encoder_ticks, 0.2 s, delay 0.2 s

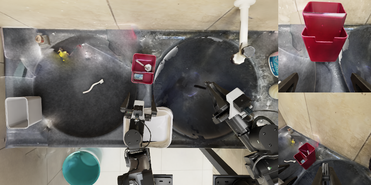R joints 21 82 60 6 -14 -3, 418 15 279, 78 55 -29, 57 -82 -4, 12. L joints 12 111 16 75 18 4, 373 220 48, 93 -12 -33, -11 -99 4, 92. Camera 436 214 873, -6 1 -100, 0 -100 -1
2287,2986,2728,2112,1893,2015,12,2189,3306,2231,2899,2253,2088,92

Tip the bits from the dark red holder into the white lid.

2287,2986,2728,2112,1893,2015,7,2189,3297,2231,2963,2251,2087,92
